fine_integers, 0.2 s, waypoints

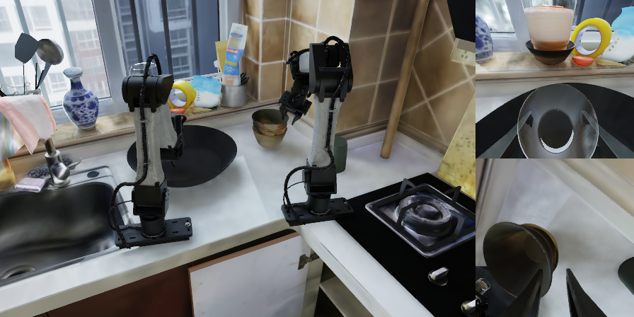R 375 -257 314, 35 9 -93, -55 -78 -28, 33. L 412 185 277, 95 15 -27, 16 -99 4, 68. Camera -756 150 898, 83 -16 -53, -19 -98 0
37516,-25740,31397,-27538,9234,-4617,3334,41193,18489,27709,-24373,-2360,-18525,6819

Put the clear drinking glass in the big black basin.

38143,-25659,30997,-27494,9206,-4951,3270,40408,18643,26309,-24672,-2245,-18317,5812
